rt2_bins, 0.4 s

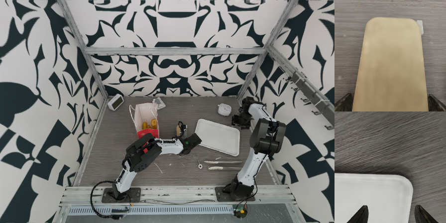R 390 -421 69, 9 -4 -100, -31 -95 1, 60. L 320 -41 28, 70 -1 -71, 0 -100 1, 90. Camera -131 69 882, 63 -1 -78, -1 -100 1

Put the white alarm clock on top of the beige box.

0 194 161 126 106 68 125 2 100 132 172 134 139 110 0
